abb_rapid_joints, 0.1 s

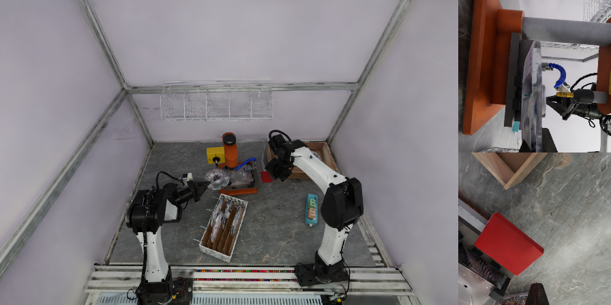R joints 15 108 97 -69 -3 67, 381 -188 134, 15 11 -98, -77 -61 -19, 0. L joints -4 122 41 77 59 -90, 405 128 94, 44 -90 -4, 7 0 100, 6. Camera -93 58 882, 66 -5 -75, -10 -99 -2
T_ROB_R: MoveAbsJ [15.2,108.2,96.8,-68.6,-3.3,66.9], vmax, fine, tool0;
T_ROB_R: g_MoveTo 0.0;
T_ROB_L: MoveAbsJ [-4.4,121.5,40.8,76.6,59.1,-89.7], vmax, fine, tool0;
T_ROB_L: g_MoveTo 5.9;

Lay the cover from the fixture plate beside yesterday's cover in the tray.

T_ROB_R: MoveAbsJ [12.5,94.0,81.3,-53.3,-12.5,58.9], vmax, fine, tool0;
T_ROB_L: MoveAbsJ [7.2,114.9,35.6,80.2,67.8,-88.8], vmax, fine, tool0;
T_ROB_L: g_MoveTo 0.0;
